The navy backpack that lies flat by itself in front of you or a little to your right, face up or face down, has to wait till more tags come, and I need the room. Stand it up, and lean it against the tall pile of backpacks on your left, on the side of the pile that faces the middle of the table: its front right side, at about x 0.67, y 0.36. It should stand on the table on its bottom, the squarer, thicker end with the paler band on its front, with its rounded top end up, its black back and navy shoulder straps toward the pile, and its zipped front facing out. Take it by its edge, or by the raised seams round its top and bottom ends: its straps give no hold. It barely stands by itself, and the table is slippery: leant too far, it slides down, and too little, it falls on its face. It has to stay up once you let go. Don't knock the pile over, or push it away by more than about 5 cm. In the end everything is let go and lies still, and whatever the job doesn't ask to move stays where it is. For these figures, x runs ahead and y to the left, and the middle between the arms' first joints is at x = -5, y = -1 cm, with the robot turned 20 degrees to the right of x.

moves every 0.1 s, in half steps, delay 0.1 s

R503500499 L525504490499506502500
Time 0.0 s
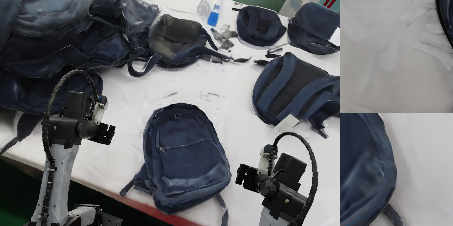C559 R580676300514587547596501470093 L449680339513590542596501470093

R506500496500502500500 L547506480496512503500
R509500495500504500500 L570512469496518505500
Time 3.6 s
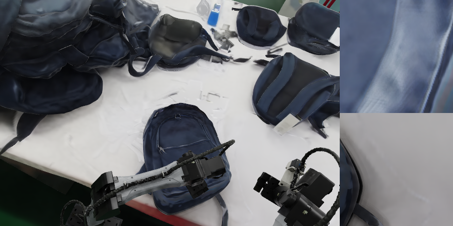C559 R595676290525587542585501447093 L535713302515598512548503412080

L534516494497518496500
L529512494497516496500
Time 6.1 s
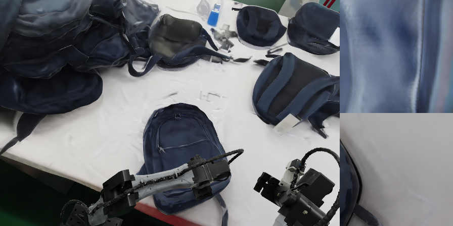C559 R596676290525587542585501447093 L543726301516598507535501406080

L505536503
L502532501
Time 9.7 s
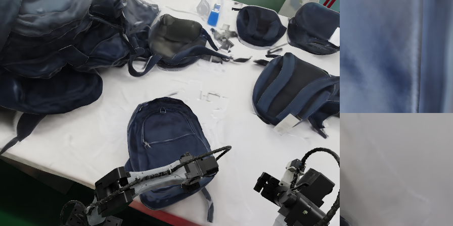C559 R595676290525587542585501447093 L530730307506599511540508409010

L420432595552498507491
L411432606555494506491
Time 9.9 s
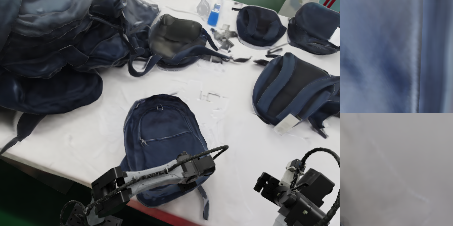C559 R595676290525587542585501447093 L525730309504599513538511408010

L435432597551494504491
L436434598553494505491
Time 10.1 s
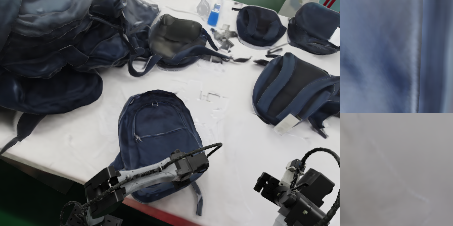C559 R595676290525587542585501447093 L518730313501598518540516410010

L435434600555496506491
L421436602557496507491
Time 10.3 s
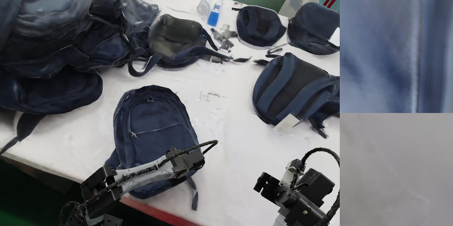C559 R595676290525587542585501447093 L516730316500598521539519410010

L409432610559492510491
L406428617561490511491
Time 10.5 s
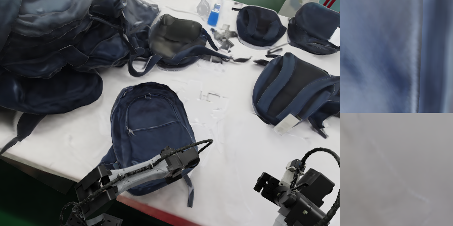C559 R595676290525587542585501447093 L510730320499597525540523411010

L407428618562492514491
L431430600557494511491
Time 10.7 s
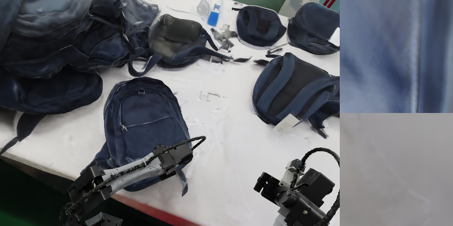C559 R595676290525587542585501447093 L503730324497595530541528413010

L432430598556494513491
L428430601555494515491
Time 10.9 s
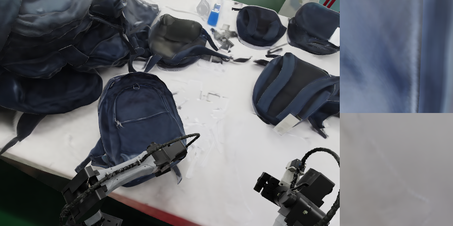C559 R595676290525587542585501447093 L500730328495594533541533415009

L414430608559494516491
L400430614561490520491
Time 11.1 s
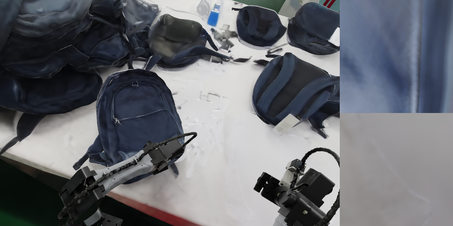C559 R595676290525587542585501447093 L494729332494593538540537416009

L395430616562488523491
L395430616561488524491
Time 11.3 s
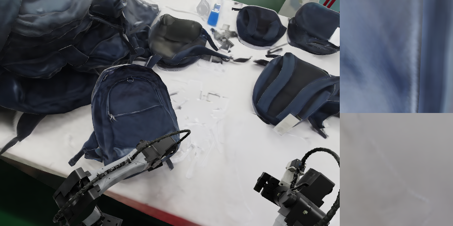C559 R595676290525587542585501447093 L490729336493591541540541418009

L421432598556490522491
L420432595555490524491
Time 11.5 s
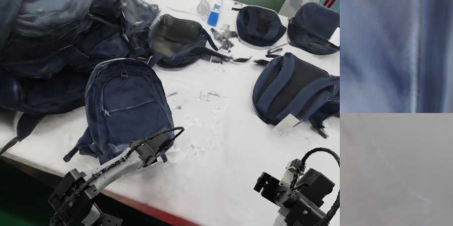C559 R595676290525587542585501447093 L484729341490588546541546421009

L416434595554490525491
L402434602556488526491
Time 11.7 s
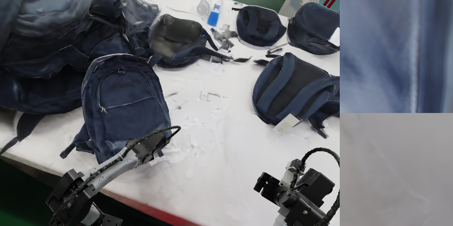C559 R595676290525587542585501447093 L482729344489586550539549422009

L413434587553484525491
L408438587552484526491
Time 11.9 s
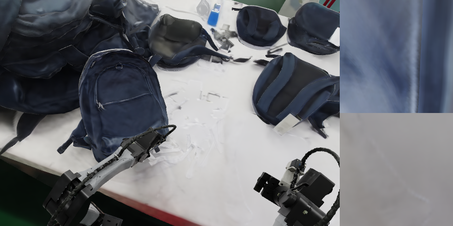C559 R595676290525587542585501447093 L476729348487583554539554426009

L407440587551484528491
L397442593551484528491
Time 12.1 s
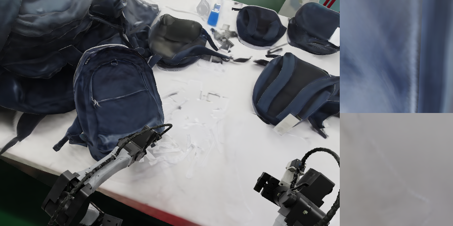C559 R595676290525587542585501447093 L471729353484579559537560429010

L411442577545482526491
L409446577545482526491
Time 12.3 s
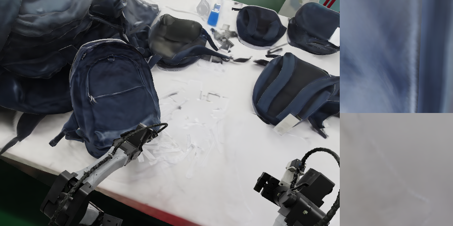C559 R595676290525587542585501447093 L467730356481576562536564432010

L409450577545482527491
L398454585548482529491
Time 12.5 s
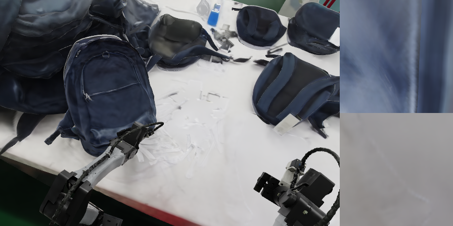C559 R595676290525587542585501447093 L463730359479573565535568435010

L391458586547480531491
L390462588547478531491
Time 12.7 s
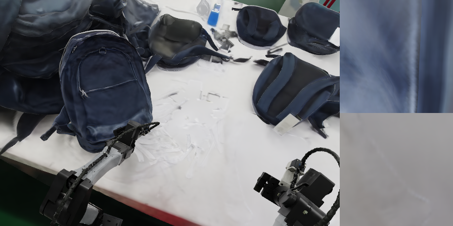C559 R595676290525587542585501447093 L457730364475567570533573441010

L398466580544480529491
L418464563536482526491
